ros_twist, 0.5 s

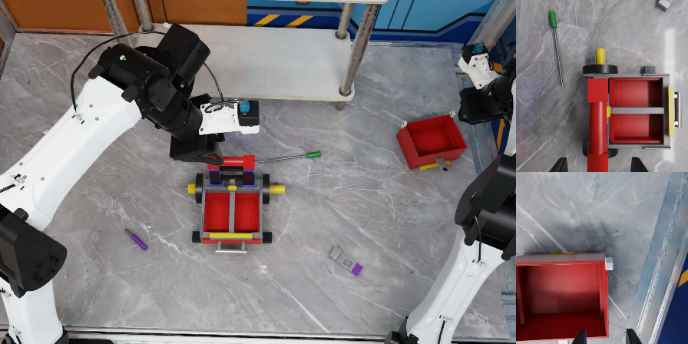R 473 -477 121, 27 1 -96, 24 -97 6, 28. L 330 22 204, 1 -47 -88, -100 -1 0, 43. Camera -43 -40 890, 43 -1 -90, 2 -100 2

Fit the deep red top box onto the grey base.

right_twist: {linear: {x: 0.011, y: -0.017, z: -0.001}, angular: {x: 0.00, y: 0.01, z: -0.01}}
right_gripper: {position: 0.027}
left_twist: {linear: {x: 0.000, y: 0.000, z: 0.000}, angular: {x: 0.00, y: 0.00, z: 0.00}}
left_gripper: {position: 0.044}
